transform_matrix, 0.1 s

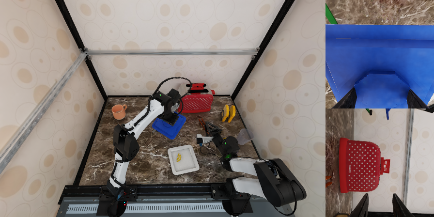R 329 -210 183, 93 36 1, -3 5 100, 35. L 352 24 196, 20 -15 -97, -58 -81 0, 70. Camera -121 66 879, 64 -1 -77, -1 -100 0
right matrix: -0.360 -0.027 0.932 0.329 0.931 0.046 0.361 -0.210 -0.052 0.999 0.009 0.183; gripper: 0.035
left matrix: 0.787 -0.582 0.202 0.352 -0.564 -0.813 -0.147 0.024 0.250 0.001 -0.968 0.196; gripper: 0.070

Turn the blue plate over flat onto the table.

right matrix: -0.539 -0.137 0.831 0.296 0.814 0.168 0.556 -0.139 -0.216 0.976 0.020 0.186; gripper: 0.034
left matrix: 0.668 -0.710 0.223 0.361 -0.676 -0.704 -0.217 0.020 0.311 -0.005 -0.950 0.214; gripper: 0.059
